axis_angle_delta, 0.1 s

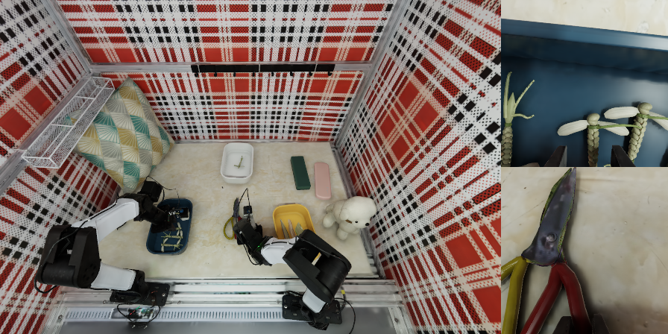R 276 -50 14, 67 27 -69, 28 -96 -10, 13. L 245 250 40, 8 -30 -95, -98 -22 -1, 29. Camera -72 -103 892, 61 5 -79, 8 -100 0

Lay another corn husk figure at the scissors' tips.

right position: 0.0 0.0 0.0; gripper: 0.0
left position: -0.2 0.0 -1.0; rotation: 0.11 0.99 -0.09 1.0
